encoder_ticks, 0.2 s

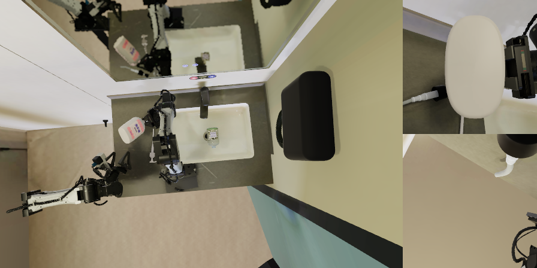R joints -3 106 66 -59 -63 51, 303 -95 242, -2 90 -44, -87 -24 -44, 23. L joints -90 53 45 -38 -60 -75, 142 5 369, 86 -36 -37, -14 -85 50, 94. Camera 66 -374 1445, 10 -1 -100, -17 -98 0
2018,3250,2796,1379,1327,2625,23,1020,2653,2561,1613,1370,1199,94

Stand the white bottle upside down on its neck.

2018,3248,2795,1379,1331,2625,0,1051,2655,2549,1665,1398,1243,94
